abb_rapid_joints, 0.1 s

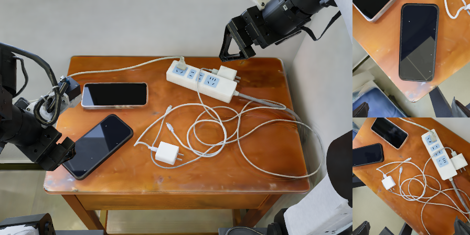R joints 5 91 103 -87 -22 -28, 304 -140 276, 21 40 -89, 61 -77 -20, 91. L joints 7 57 47 -64 13 46, 196 216 132, 30 -19 -94, -65 -76 -6, 91. Camera -114 -1 699, 54 -3 -84, -2 -100 3
T_ROB_R: MoveAbsJ [5.2,91.2,102.9,-87.0,-21.7,-28.0], vmax, fine, tool0;
T_ROB_R: g_MoveTo 91.0;
T_ROB_L: MoveAbsJ [6.7,56.9,46.6,-64.0,13.2,46.3], vmax, fine, tool0;
T_ROB_L: g_MoveTo 91.1;

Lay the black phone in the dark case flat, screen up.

T_ROB_R: g_MoveTo 91.8;
T_ROB_L: MoveAbsJ [7.3,56.9,49.0,-65.0,14.3,49.3], vmax, fine, tool0;
T_ROB_L: g_MoveTo 91.8;
